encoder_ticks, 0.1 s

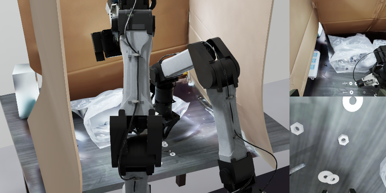R joints 7 114 79 -52 0 -98, 371 -104 38, 5 1 -100, 97 25 5, 25. L joints -23 65 99 -68 -18 -12, 269 90 424, 84 -2 -54, -3 -100 0, 92. Camera -669 438 844, 79 -37 -49, -42 -91 0
2127,3347,2943,1457,2050,937,25,1782,2786,3169,1272,1839,1909,92

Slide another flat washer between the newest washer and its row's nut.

2118,3371,2941,1459,2053,922,25,1782,2786,3169,1272,1839,1909,92
